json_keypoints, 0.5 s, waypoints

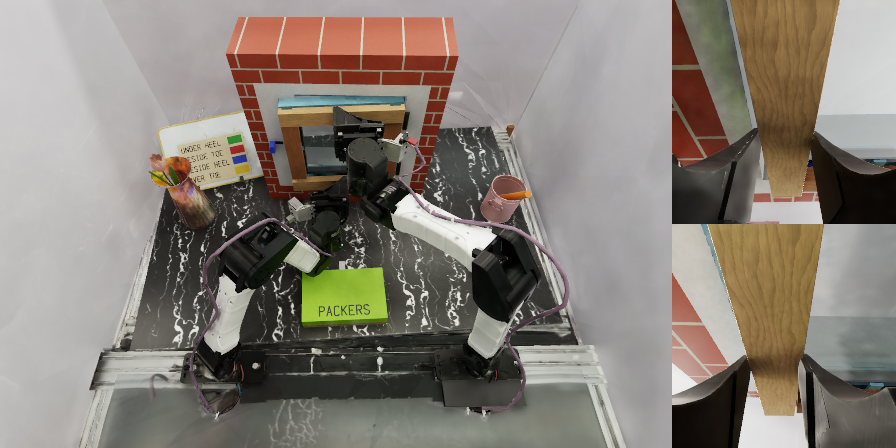R 455 6 371, 100 3 3, 3 0 -100, 39. L 452 9 132, 100 2 1, -1 0 100, 39. Camera -179 -1 964, 52 3 -85, -1 -100 -4
{"right": {"points": [334.7, 2.6, 367.4, 453.8, 5.5, 400.2, 455.4, 5.8, 341.3]}, "left": {"points": [332.4, 5.8, 131.1, 452.0, 8.6, 161.9, 452.7, 8.4, 103.0]}}

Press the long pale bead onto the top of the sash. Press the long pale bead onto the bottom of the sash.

{"right": {"points": [335.7, 2.3, 369.8, 455.5, 6.1, 381.8, 455.8, 6.0, 361.8]}, "left": {"points": [332.5, 5.5, 131.3, 452.3, 8.4, 142.6, 452.5, 8.3, 122.6]}}
